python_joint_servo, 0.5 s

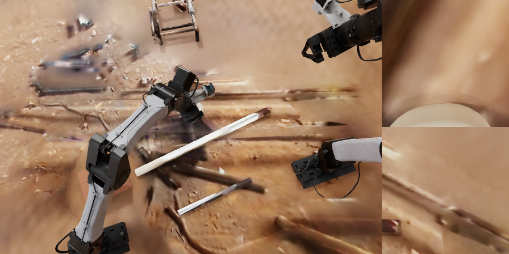R joints -8 77 92 -80 -8 -16, 286 -418 290, 44 8 -90, 17 -99 0, 95. L joints -50 145 124 -50 11 29, 338 -57 23, 7 -37 -93, -99 -15 -1, 72. Camera -10 0 856, 32 -2 -95, -31 -95 -9
right.servo_j([-0.144, 1.349, 1.610, -1.396, -0.137, -0.285])
right.gripper.move(0.095)
left.servo_j([-0.877, 2.536, 2.171, -0.865, 0.191, 0.509])
left.gripper.move(0.072)

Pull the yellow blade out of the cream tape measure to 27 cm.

right.servo_j([0.124, 1.467, 1.444, -1.161, -0.335, -0.652])
left.servo_j([-0.878, 2.485, 2.160, -0.919, 0.228, 0.523])
left.gripper.move(0.092)
